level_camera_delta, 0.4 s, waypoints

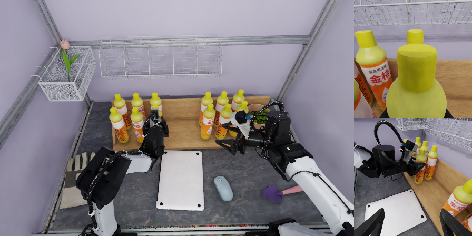R 160 605 423, -87 29 40, 42 2 91, 76. L -98 717 589, -9 10 99, 100 0 9, 46. Camera 898, 0 77 64, 100 0 0

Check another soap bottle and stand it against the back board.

R500500500500500500499 L503466475500502497454
